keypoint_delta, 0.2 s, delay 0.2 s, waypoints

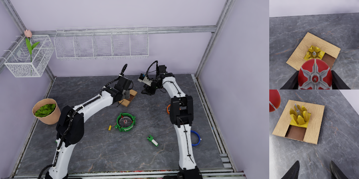R 58 817 660, -66 71 23, 33 1 94, 54. L -82 775 609, 1 72 70, 100 1 -3, 55. Camera 888, 0 78 63, 100 1 0

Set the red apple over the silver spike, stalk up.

R500500500501499504498500495 L499502517490498501511499500
